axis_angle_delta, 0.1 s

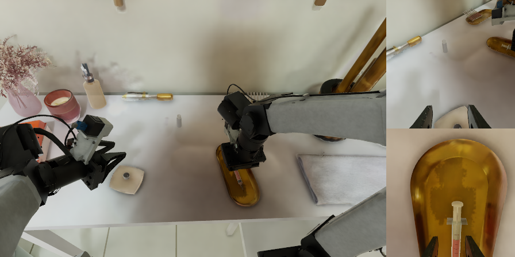R 252 -122 29, 12 2 -99, 8 -100 -1, 31. L 264 186 133, 61 -66 -43, -75 -65 -6, 39. Camera -45 57 558, 64 -11 -76, -13 -99 4

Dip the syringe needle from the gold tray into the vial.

right position: -0.8 -0.6 -1.3; rotation: -0.35 0.94 0.01 2.2; gripper: 3.0
left position: -0.2 -0.1 -0.1; rotation: -0.39 0.87 0.29 1.9; gripper: 4.0
